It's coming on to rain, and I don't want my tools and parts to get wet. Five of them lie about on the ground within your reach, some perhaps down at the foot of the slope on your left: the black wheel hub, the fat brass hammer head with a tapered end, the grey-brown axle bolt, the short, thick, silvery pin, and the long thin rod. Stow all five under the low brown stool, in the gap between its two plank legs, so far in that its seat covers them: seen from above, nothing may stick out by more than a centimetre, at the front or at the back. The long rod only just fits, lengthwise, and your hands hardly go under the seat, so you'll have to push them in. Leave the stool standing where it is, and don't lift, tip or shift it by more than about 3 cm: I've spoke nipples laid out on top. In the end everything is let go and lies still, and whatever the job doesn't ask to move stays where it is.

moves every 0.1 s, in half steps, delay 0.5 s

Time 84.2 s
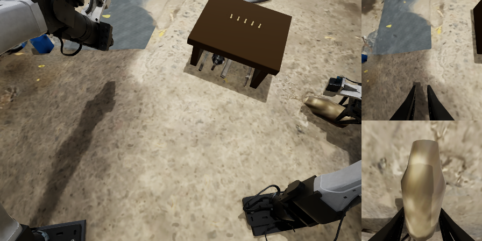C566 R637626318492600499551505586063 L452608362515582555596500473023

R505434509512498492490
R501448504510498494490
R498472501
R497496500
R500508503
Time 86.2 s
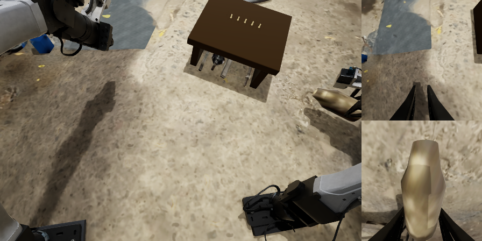C566 R638617319495600504550499586063 L452608362515582555596500473023

R408494473487558500490
R371480463486572496490
R354462459489580491490
R349458459494588487490
R349466456494592487490
R351478459495600488490
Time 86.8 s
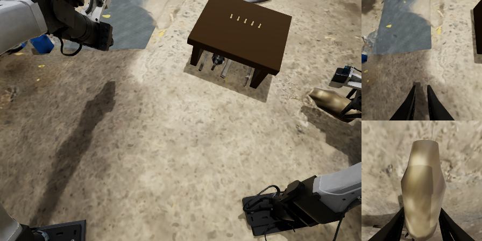C566 R631620318492600500561505579063 L452608362515582555596500473023

R353488461495604488490
R356490471501606489490
R360490481506608489490
R364492493513608491490
R368494503518606493490
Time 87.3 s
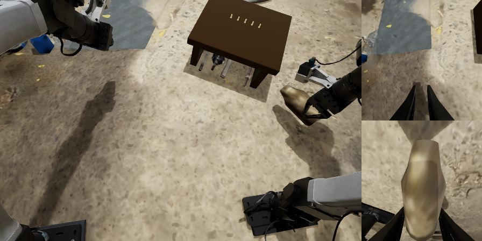C566 R600615313494600497586506551063 L452608362515582555596500473023

R374502516523598493490
R381506531527590495490
R405526542525570492490
R425546551519554489490
R467540578518534487490
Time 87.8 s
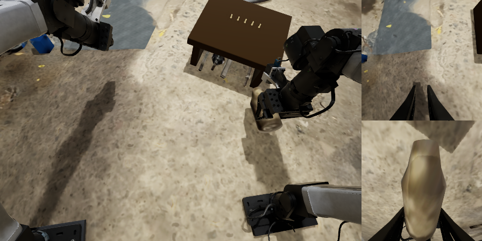C566 R563614305496600496600504501063 L452608362515582555596500473023

R499522603521520487490
R521504619526514491490
R529498620529510491490
R531510597525506489490
R529522573521502487490
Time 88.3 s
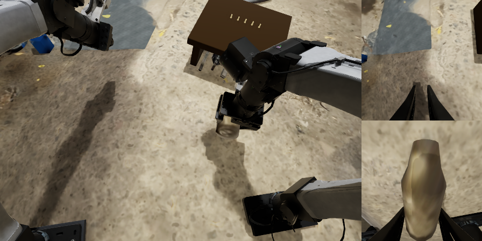C566 R541622303498600495595500470063 L452608362515582555596500473023

R523524554518500487490
R521518546518500487490
R521514540517500486532
R521512540518500487532
R526508546530504480528
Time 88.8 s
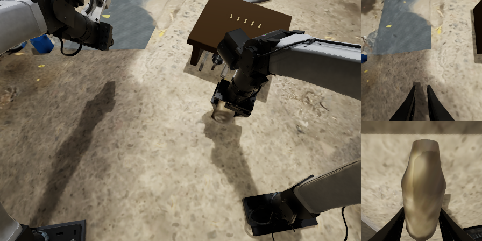C566 R543627317497600498593502462063 L452608362515582555596500473023

R535506538535508470500
R539502527551512461500
R537500516566514457500
R532496512574512457500
R528492521580514461500
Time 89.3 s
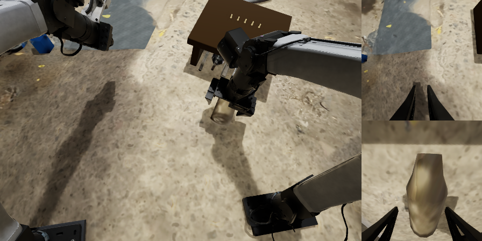C566 R543627321496600504593505463093 L452608362515582555596500473023

R528488529581516462500
R526486530581518465500
R525482526580518468500
R525476523583518471500
R525472520583518471500
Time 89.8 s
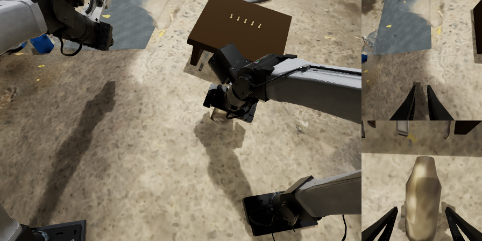C566 R544628319512594533594500465093 L452608362515582555596500473023

R524470519584518472500
R522474516580516473500
R522480507577516473500
R522480505571514476500
R520480501567512479500
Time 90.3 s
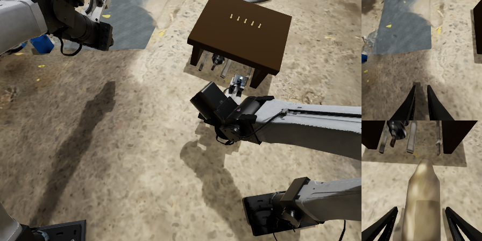C566 R543629318523576561594498466093 L452608362515582555596500473023

R523482499555512484500
R521484497543510489500
R523480499532512491500
R527480498526512491500
R529482496522510489500
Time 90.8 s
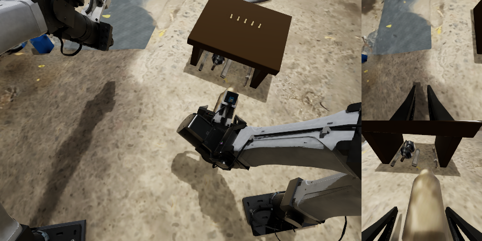C566 R542630318530547583594498467093 L452608362515582555596500473023

R527486495519510489500
R530488492518510487500
R532490491514510485500
R530488492514510488500
R523486496513508491500
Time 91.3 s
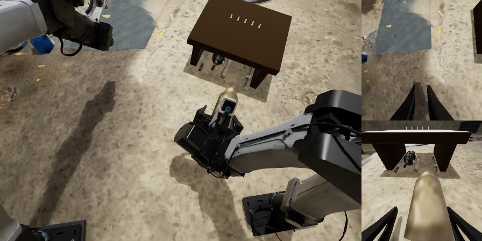C566 R541630319531535588594503466093 L452608362515582555596500473023

R516486500510506494500
R510490499507504496500
R504492502504504499500
R501496502
hold
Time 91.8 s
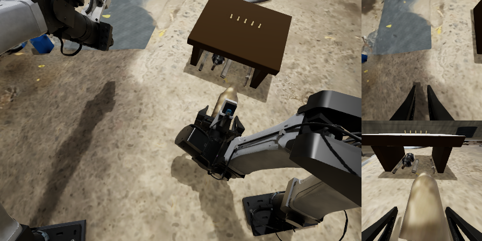C566 R543630318534530589593500464093 L452608362515582555596500473023

hold
hold
R496500501
hold
hold
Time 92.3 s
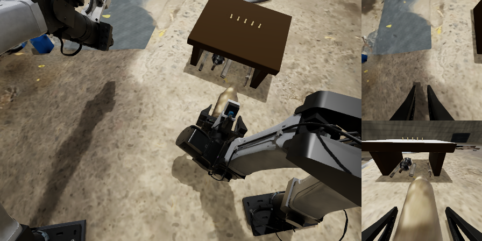C566 R545628318537526589593500462093 L452608362515582555596500473023

hold
hold
R498500491502500506500
R496500483505502509500
R490500477504502507500
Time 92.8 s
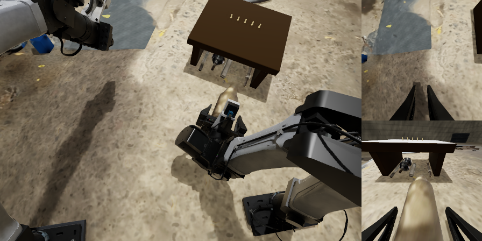C566 R545628318537526589592500462093 L452608362515582555596500473023

R488498474501502502500
R495500478498500494500
R503502482497500487500
R512502487497502487460
R510500494499502490460
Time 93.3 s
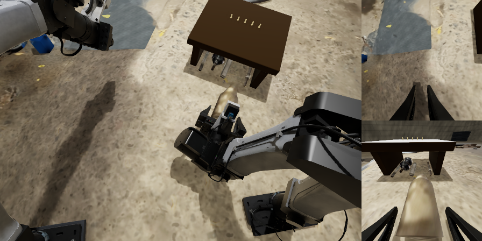C566 R543628316536527590592503462093 L452608362515582555596500473023

R509498495500502494460
R506498498502500496460
R506496498500500494460
R506498498500500494460
R507496505501498492490
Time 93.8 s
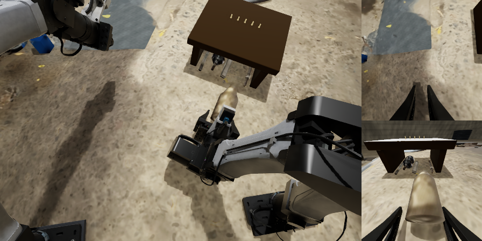C566 R541629313535528589593502463070 L452608362515582555596500473023

R506494510498496489490
R510492518499498490490
R510490523499498493490
R512490529
R515488532
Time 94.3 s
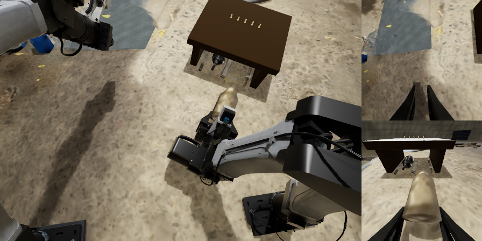C566 R541629313536528589593502462063 L452608362515582555596500473023

R514488535
R514488535
R513488536
R513486536
R511486541
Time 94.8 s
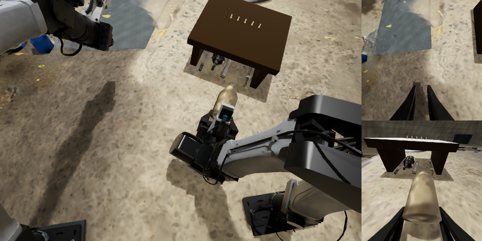C566 R542628316535527590593497465063 L452608362515582555596500473023

R512486542505498506490
R511486546507498508490
R510486549508498506490
R512486551508498506490
R512486551507498508490
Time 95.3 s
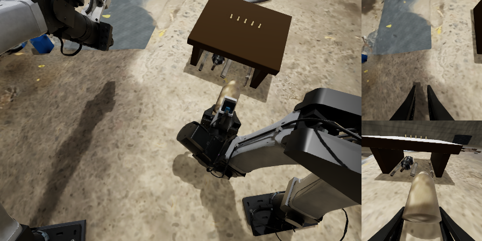C566 R544628320536528589593494464063 L452608362515582555596500473023

R512486551507498508490
R513486552507498508490
R512488553507498508490
R510488555507496508490
R509488556508496506490
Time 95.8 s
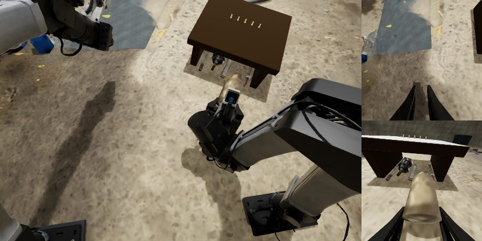C566 R548628327536527589593494464063 L452608362515582555596500473023

R509488556508494506490
R509488556508494506490
R510490557505494506490
R509490556505494506490
R509490556505492506490
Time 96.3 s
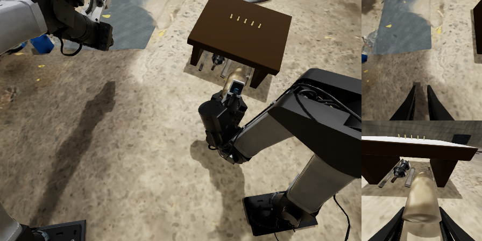C566 R551628334537527589593496462063 L452608362515582555596500473023

R509492556505492506490
R507492557505492503490
R509492556505492503490
R506494550505492503490
R504494544504490505490
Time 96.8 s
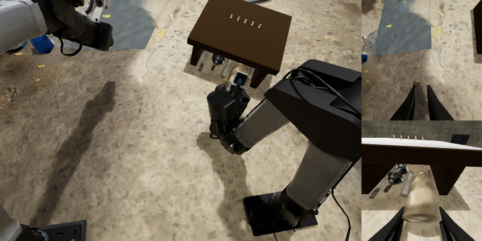C566 R555629342538526589592497461063 L452608362515582555596500473023

R504494539504492505490
R500500500500500500490
hold
hold
R504500499
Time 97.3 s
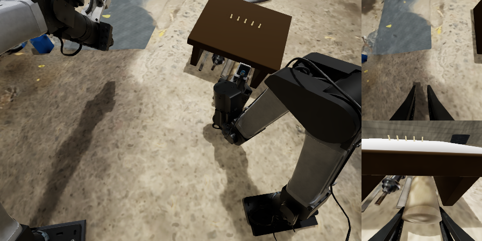C566 R558629349539526589592498460063 L452608362515582555596500473023

R503496500
R504492502
R504486505
R504480507500498500490
R502476511
R503472516501494502490
R504472523505494503490
R505472527507494505490
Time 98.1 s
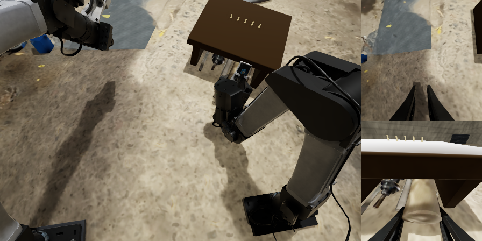C566 R558629350539526588592498460063 L452608362515582555596500473023

R505472527508494503490
R505472530510494505490
R506474534511496506490
R505474533511496506490
R503474531512498508490
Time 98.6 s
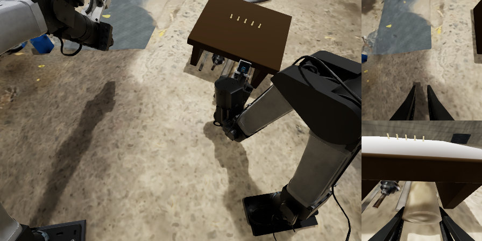C566 R558628350539528588592496461063 L452608362515582555596500473023

R502474530514498507490
R501474528514498507490
R499474527514498507490
R498472525514496507490
R498472525514498507490
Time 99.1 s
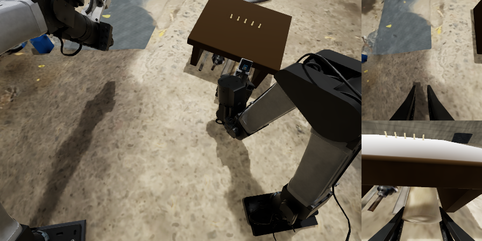C566 R560629352538529588592495462063 L452608362515582555596500473023

R498474525514498507490
R500474524514498507490
R498474523514496507490
R496474517512496505490
R493474514512498505490
R492474512511498506490
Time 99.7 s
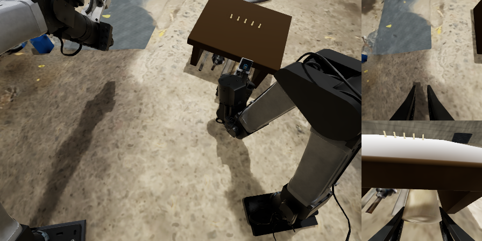C566 R560629353538529588592495462063 L452608362515582555596500473023

R494474511511498506490
R494474511511498506490
R494476511511500506490
R492476509511500506490
R492476509511500506490
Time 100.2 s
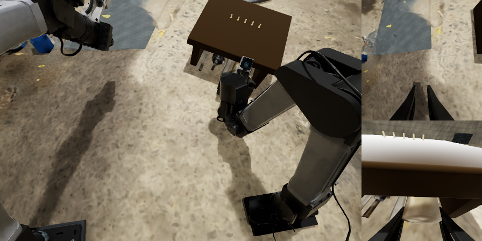C566 R561629354538528588592495462063 L452608362515582555596500473023

R494476508511500506490
R494476508511500506490
R494478508510500505490
R494478508510500505490
R495478507510502505490
R498478504511504504490
R503480503510504502490
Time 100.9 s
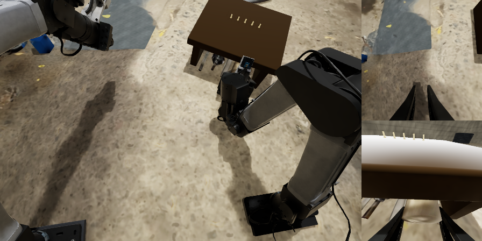C566 R561629355537528589593496463063 L452608362515582555596500473023

R504482502510504502490
R504484502507504502490
R506488500506504500490
R507492499
R506494498
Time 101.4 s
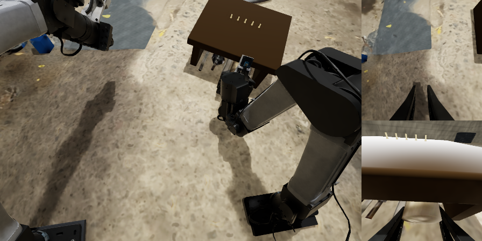C566 R560628355535528589593497464063 L452608362515582555596500473023

R504496499
hold
hold
hold
hold
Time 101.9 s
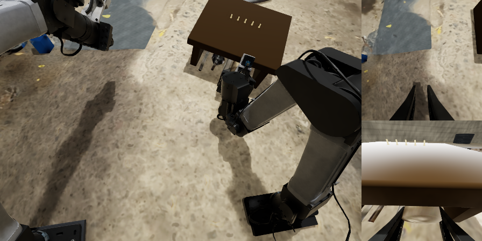C566 R560627356536526590593499463063 L452608362515582555596500473023

R499506498
R497512497
R498518494
R498526494
R499526493
R498524491
R496516493496498498520
R496514493497498500520
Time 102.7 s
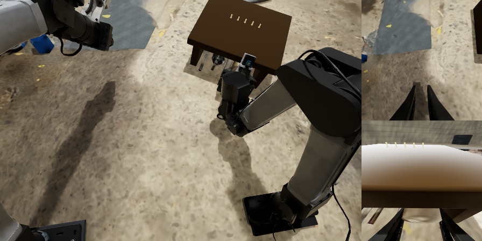C566 R560626356537524590593500462063 L452608362515582555596500473023

R496518493494498500518
R496564483472492489500
R494574481468492488500
R494574481468492488500
R497574481468492488500
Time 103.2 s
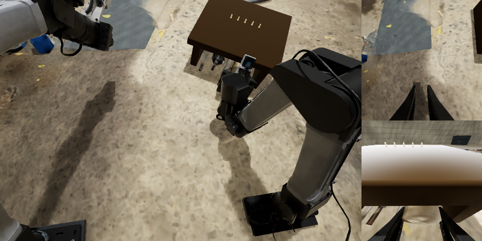C566 R561620357539515591591509460080 L452608362515582555596500473023

R501572483468494488500
R502566469468498491500
R502552456471502494500
R492538438472502495500
R483516428475504498500
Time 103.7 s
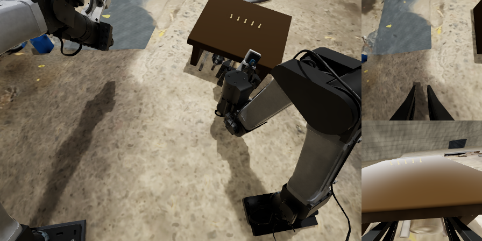C566 R560620357538514591591510460081 L452608362515582555596500473023

R481500438474504501500
R484498448470506502500
R492504451465508499500
R492510451461508497500
R490506451458506497500
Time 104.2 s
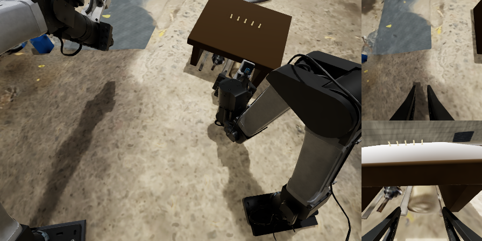C566 R556627349534526591593506464081 L452608362515582555596500473023

R490504448458506497500
R490502443455504497500
R486500438454502495500
R494498444458502491500
R502496453464500486500
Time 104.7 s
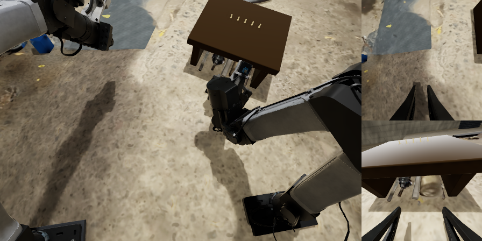C566 R549623343530537588593511464081 L452608362515582555596500473023

R516500463473502484500
R522502470480502483500
R523498478485502486500
R520492483490502488500
R515490487492500488500
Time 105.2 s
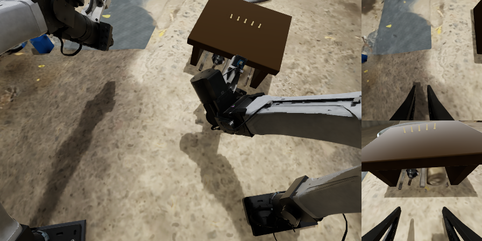C566 R541620338526554580593510463081 L452608362515582555596500473023

R514488488494500490500
R513488491494500490500
R513494491494500490500
R513502491494500490500
R513506491495502491500
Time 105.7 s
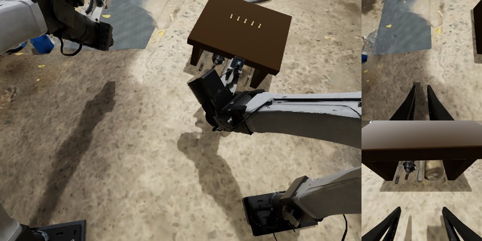C566 R542622335528559576593504463081 L452608362515582555596500473023

R509504495498502494500
R506502498
hold
hold
hold
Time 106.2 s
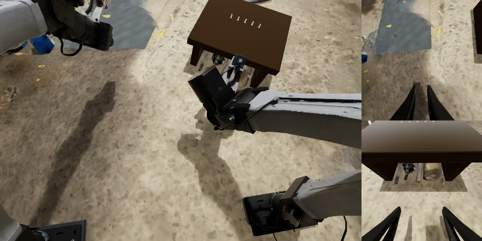C566 R543620334529560575593502463081 L452608362515582555596500473023

hold
hold
hold
hold
hold
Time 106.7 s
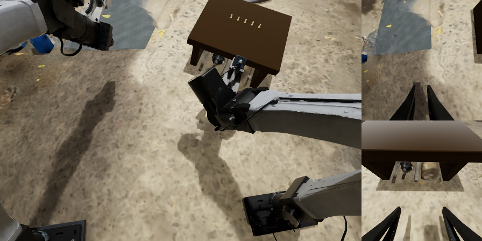C566 R544620333531560574593500462081 L452608362515582555596500473023

hold
hold
hold
hold
hold
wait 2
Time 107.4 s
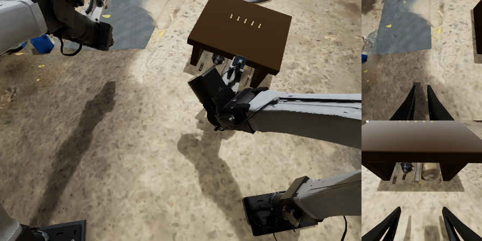C566 R544620333530559575593500462081 L452608362515582555596500473023

done
